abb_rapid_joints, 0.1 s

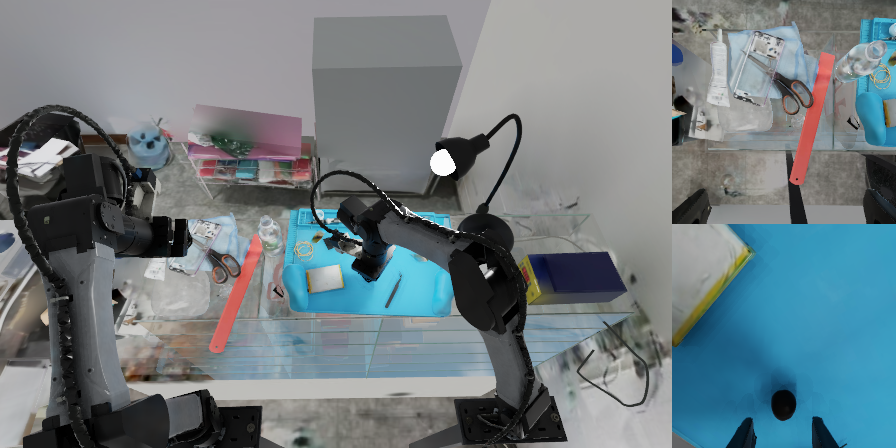R joints 38 127 99 -63 0 -17, 332 -49 33, 0 -1 -100, 82 -57 0, 35. L joints 13 78 97 -84 7 12, 278 353 301, 44 -1 -90, -1 -100 1, 93. Camera -80 43 888, 55 -1 -84, -3 -100 -1
T_ROB_R: MoveAbsJ [38.3,127.0,99.4,-62.8,0.2,-16.9], vmax, fine, tool0;
T_ROB_R: g_MoveTo 34.9;
T_ROB_L: MoveAbsJ [12.9,78.0,96.9,-83.6,6.6,11.9], vmax, fine, tool0;
T_ROB_L: g_MoveTo 93.2;

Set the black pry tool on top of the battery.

T_ROB_R: MoveAbsJ [38.3,127.7,97.2,-60.1,0.2,-16.6], vmax, fine, tool0;
T_ROB_R: g_MoveTo 34.3;
